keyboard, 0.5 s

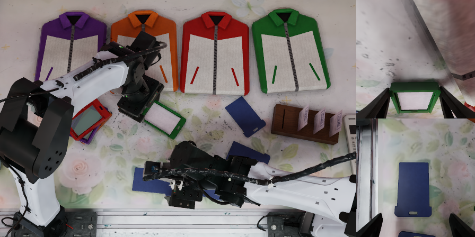R -28 823 112, -58 81 8, 11 -2 99, 89. L -91 853 299, 18 98 -10, 52 0 86, 66. Camera 872, -1 95 30, 100 1 0

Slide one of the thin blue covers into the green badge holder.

R> a1 r1 s1 L> x10
